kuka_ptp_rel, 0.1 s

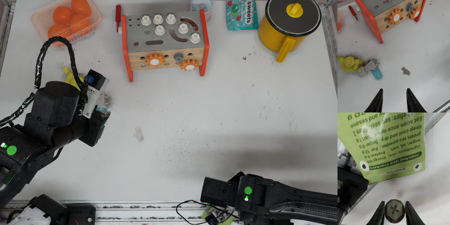R joints 74 67 33 -64 14 -52, 72 -200 47, 18 -20 -96, 79 61 3, 28. L joints -29 57 58 -51 1 0, 239 165 228, 54 -33 -78, -51 -86 1, 32. Camera 12 10 876, 33 -1 -94, 0 -100 1

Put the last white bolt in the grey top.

R: PTP_REL {A1 -2.63, A2 -1.28, A3 2.00, A4 1.63, A5 0.80, A6 4.74}
R: GRIP(0.0)
L: GRIP(32.1)
